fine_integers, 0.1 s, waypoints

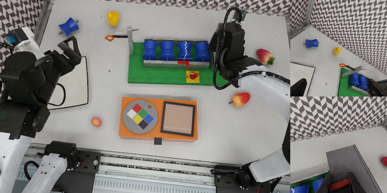R 478 -199 170, 87 -19 -46, -21 -98 0, 28. L 288 309 293, 94 4 -34, 22 -83 52, 92. Camera -11 50 799, 33 2 -94, 10 -99 1
47825,-19857,17035,25816,-2827,15661,2802,28815,30917,29285,22291,7211,15874,9240

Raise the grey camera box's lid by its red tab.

47733,-20142,18894,29684,-6657,16020,0,28817,30919,29303,22288,7208,15881,9240
